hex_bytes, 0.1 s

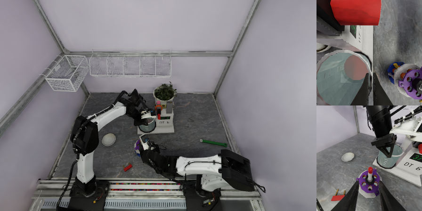R -80 721 325, -51 38 78, 84 1 54, 43. L -76 762 488, 50 87 2, 5 0 -100, 7. Camera 886, 0 77 64, 100 0 0

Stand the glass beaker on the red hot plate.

8008008008008008008907FD7FE7F5800800800CBA
